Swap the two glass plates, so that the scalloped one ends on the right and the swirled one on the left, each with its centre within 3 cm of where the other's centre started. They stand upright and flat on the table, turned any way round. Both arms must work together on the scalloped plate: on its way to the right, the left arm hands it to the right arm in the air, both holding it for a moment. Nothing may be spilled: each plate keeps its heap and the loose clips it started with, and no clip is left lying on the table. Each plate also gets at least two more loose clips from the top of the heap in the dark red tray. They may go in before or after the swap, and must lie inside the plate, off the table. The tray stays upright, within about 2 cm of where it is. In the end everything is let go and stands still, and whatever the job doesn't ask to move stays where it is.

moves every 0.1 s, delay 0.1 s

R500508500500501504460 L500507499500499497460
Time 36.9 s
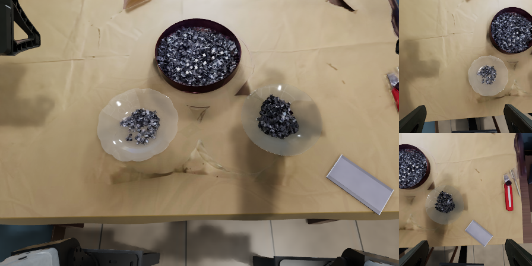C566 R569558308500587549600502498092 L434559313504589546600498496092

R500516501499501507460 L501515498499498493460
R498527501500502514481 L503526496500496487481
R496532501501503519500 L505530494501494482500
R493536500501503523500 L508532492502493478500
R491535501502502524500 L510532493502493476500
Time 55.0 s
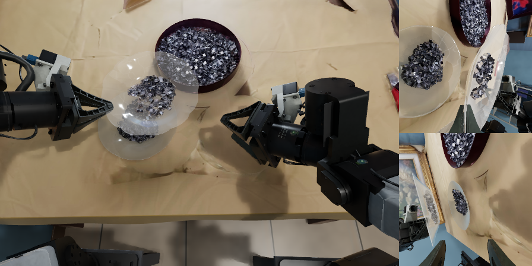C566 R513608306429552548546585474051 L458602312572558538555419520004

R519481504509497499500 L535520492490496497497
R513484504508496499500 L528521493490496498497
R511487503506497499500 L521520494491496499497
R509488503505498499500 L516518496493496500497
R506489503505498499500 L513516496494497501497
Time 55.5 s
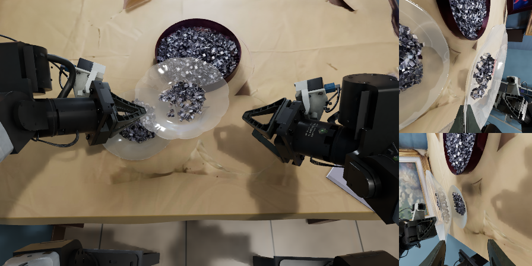C566 R521605306430552549547585477051 L471606311574557536552418523004

R503491504505498500500 L511514496496498501497
R502493504505499500500 L510513497497498501497
R502494504504499500500 L509513497
R502494504503499500500 L509513496
R502495503503499500500 L508513497
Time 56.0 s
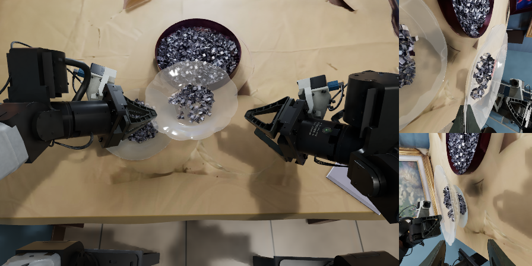C566 R522604306429551549547586479051 L476608311574557536550418527004

R501495503 L506512497
R501497502 L504510497
R501497502 L502510497
L501509498
L501509498
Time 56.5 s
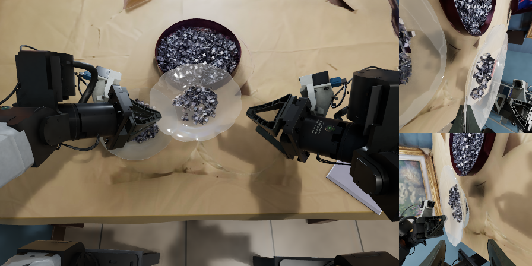C566 R522602307429549550547586482051 L477609311574557535550418529004

L501508498
L501507498
L500505499
hold
hold
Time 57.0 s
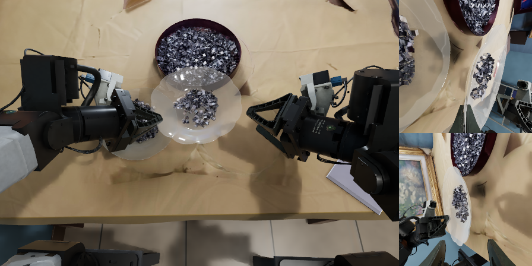C566 R522602307429549550547586482051 L477611310573559536551419528004

hold
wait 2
R495499503498499499500
R490497506496497498500
R486500509495496498500
R483504510494495498500
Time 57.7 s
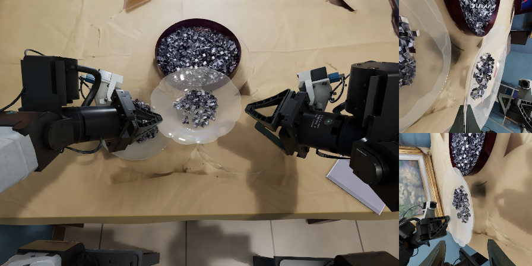C566 R521601308428551547548586480051 L477611310572559536552419528004

R483511509493495497500
R484514508494496497500
R489511504496497497500
R492511503498498498500
R492509504499498498500
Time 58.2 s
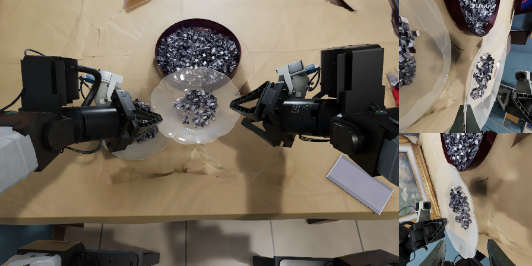C566 R515605311427556538551583476051 L477611310572559536552419528004

R492511504498498498500
R493510503
R494508503
R494509502500499498500
R495509500
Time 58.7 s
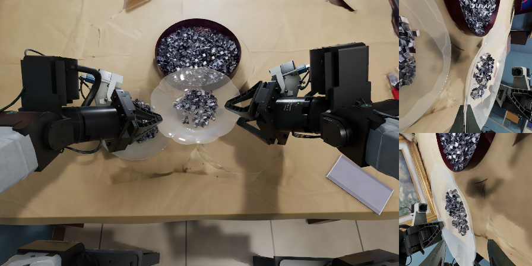C566 R513608313426558535552582475051 L477611310572559536552419528004

R496509500499499498491
R497507500500500499491
R498506500501500499483
R498505499500500499487
R498506497499500499494
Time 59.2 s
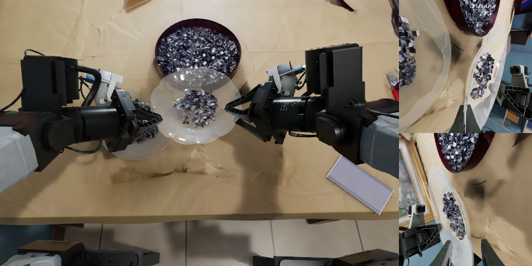C566 R513610314426558535552582475033 L477611310572559536552419528004

R498506497
R498506497
R498506497
R499506496499500499491
R499505496499500499491
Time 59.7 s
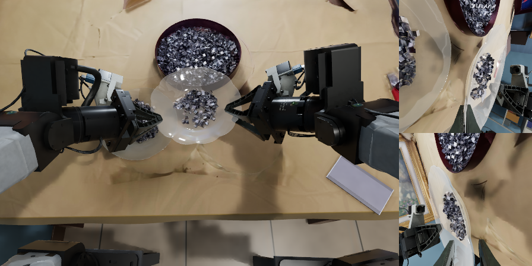C566 R512610314426558535552582476028 L477611310572559536552419528004

R500505496498500499483
R501505496498500499485
R501504497498500499489
R500502497499500500494
R499501498
